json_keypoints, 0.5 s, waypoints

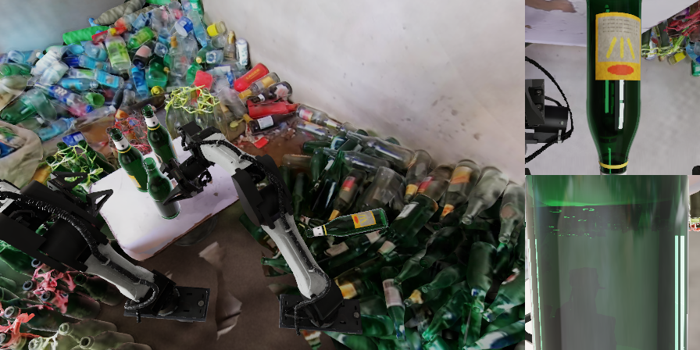R 264 256 117, -60 72 -34, -77 -64 1, 63. L 248 413 170, 79 -43 -43, 47 88 -1, 94. Camera -116 -38 853, 53 2 -85, 7 -100 2
{"right": {"points": [336.3, 169.1, 158.3, 296.5, 282.5, 117.2, 232.2, 229.6, 117.7]}, "left": {"points": [153.5, 464.9, 222.4, 275.3, 463.2, 169.5, 221.5, 363.2, 170.9]}}

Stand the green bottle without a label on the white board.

{"right": {"points": [335.6, 169.3, 160.0, 308.5, 292.0, 116.8, 220.2, 220.0, 118.1]}, "left": {"points": [155.2, 465.6, 223.5, 276.7, 462.3, 169.9, 221.7, 362.9, 171.8]}}
